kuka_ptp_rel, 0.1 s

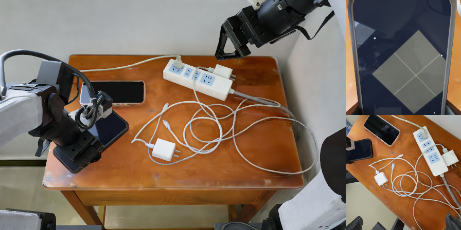R joints 5 91 103 -87 -22 -28, 304 -140 276, 21 40 -89, 61 -77 -20, 91. L joints -7 77 37 -39 9 36, 227 178 33, 17 -17 -97, -69 -73 1, 85. Camera -114 -1 699, 54 -3 -84, -2 -100 3

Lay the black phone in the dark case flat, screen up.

R: GRIP(91.8)
L: PTP_REL {A1 -0.06, A2 0.13, A3 -0.35, A4 0.42, A5 -0.01, A6 -0.06}
L: GRIP(80.0)
